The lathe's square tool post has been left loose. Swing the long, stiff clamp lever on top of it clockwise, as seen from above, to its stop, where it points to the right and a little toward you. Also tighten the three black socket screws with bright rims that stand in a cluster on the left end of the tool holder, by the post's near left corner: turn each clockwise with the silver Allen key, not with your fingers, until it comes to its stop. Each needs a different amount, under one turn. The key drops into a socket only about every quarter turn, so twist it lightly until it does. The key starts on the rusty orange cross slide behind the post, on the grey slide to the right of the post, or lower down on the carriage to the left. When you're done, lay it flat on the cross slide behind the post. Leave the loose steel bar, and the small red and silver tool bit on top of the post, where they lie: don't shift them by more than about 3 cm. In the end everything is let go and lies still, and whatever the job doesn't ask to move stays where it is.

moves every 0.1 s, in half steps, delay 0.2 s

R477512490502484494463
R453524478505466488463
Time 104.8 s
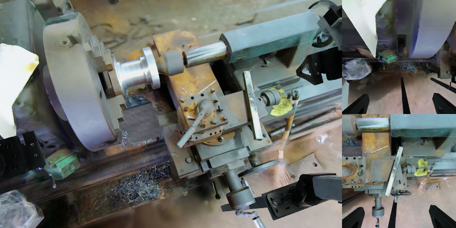C566 R596616338485588545595501531092 L426615283486588545595498532092

R415542460510438479480
R393542449519418472500
R381542444526406467500
R379544450529402467500
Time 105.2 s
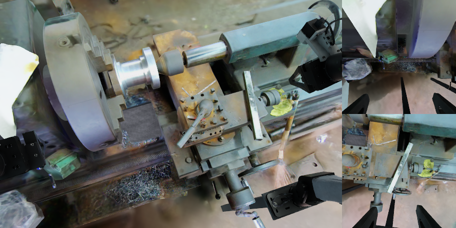C566 R586623333481590539587497549055 L426615283486588545595498532092

R378548454530400465500
R375552457530400465500
R372552457532398467500
R370558458529398467500
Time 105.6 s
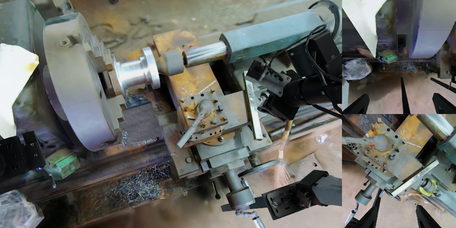C566 R562635320474591533540479589055 L426615283486588545595498532092

R368566459527396466500
R365566457526394464500
R364566455526394467500
R361564453526392467500
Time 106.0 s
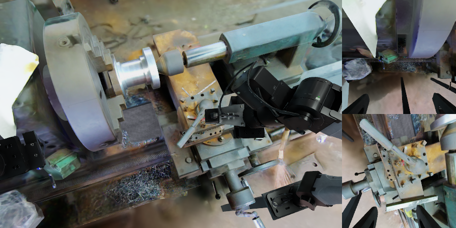C566 R544644311473592527490469595055 L426615283486588545595498532092

R373556466524406476500
R382548479522418484500
R418546497518444492500
R441546510514464496500
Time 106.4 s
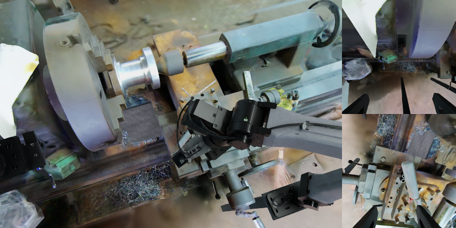C566 R524659302479596520439471573055 L426615283486588545595498532092

R457542516510480501500
R467546516509488502500
R482538511506492500500
R493528508504494498500
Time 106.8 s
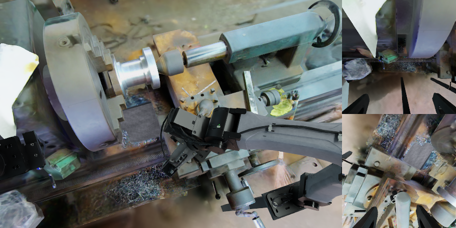C566 R515666303477595521426469560055 L426615283486588545595498532092

R498514506
R500510503
R504512501
R507512501
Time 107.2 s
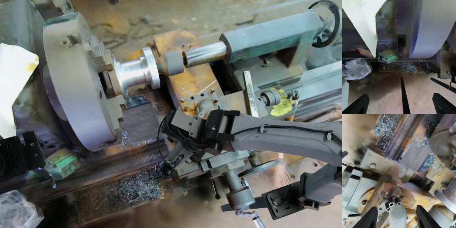C566 R513669304475594522426467558055 L426615283486588545595498532092

R507512501
R504508501
R503506500
R503504500
